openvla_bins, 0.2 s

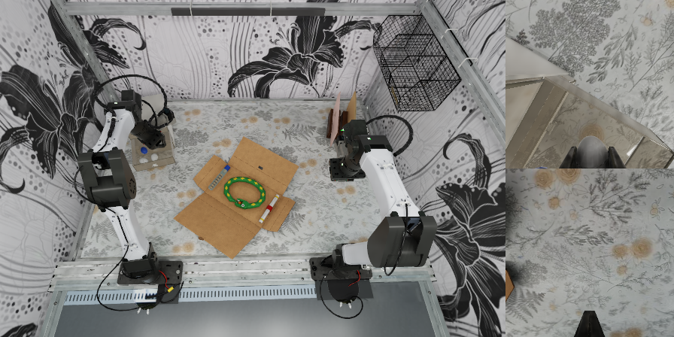R 286 29 894, -2 34 94, 100 -2 3, 0. L -341 -95 998, 22 27 94, 73 59 -34, 24. Camera 936, 2 -50 -87

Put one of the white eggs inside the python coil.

128 128 128 128 128 128 0 128 128 128 130 128 128 52
